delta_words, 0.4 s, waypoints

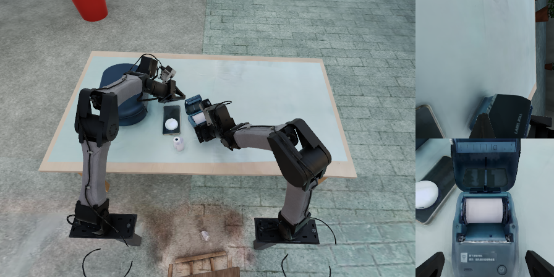R 13 782 519, -36 69 63, 87 0 49, 92. L -90 760 651, 79 58 19, 61 -77 -18, 0. Camera 843, 2 86 51, 100 -2 0

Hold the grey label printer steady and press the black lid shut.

R right 6 down 27 near 8 tipnear 3 tipright 2 open 1 L right 0 cw 1 open 1
